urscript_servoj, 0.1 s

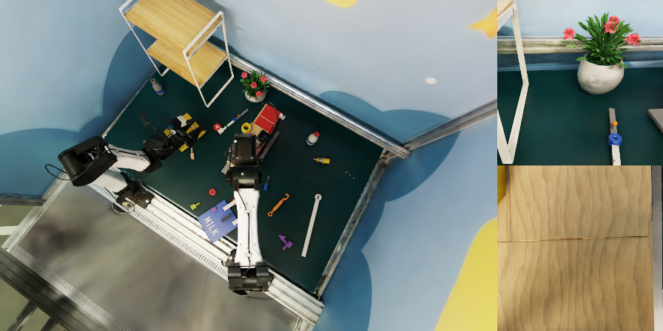R joints 34 100 94 -55 -2 40, 358 -57 204, 40 28 -87, -3 -95 -32, 76. L joints -20 94 18 72 -9 -4, 377 188 129, 97 -21 -8, -21 -98 8, 44. Camera 183 -180 1007, 18 11 -98, 53 -84 1
servoj([0.6020, 1.7386, 1.6468, -0.9574, -0.0295, 0.7059]) # right
rq_move(44) # right
servoj([-0.3423, 1.6431, 0.3107, 1.2624, -0.1504, -0.0759]) # left
rq_move(132) # left

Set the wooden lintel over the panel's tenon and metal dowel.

servoj([0.5417, 1.7112, 1.6392, -0.9615, 0.0152, 0.7361]) # right
rq_move(75) # right
servoj([-0.2968, 1.6813, 0.3451, 1.2907, -0.1178, -0.0555]) # left
rq_move(129) # left
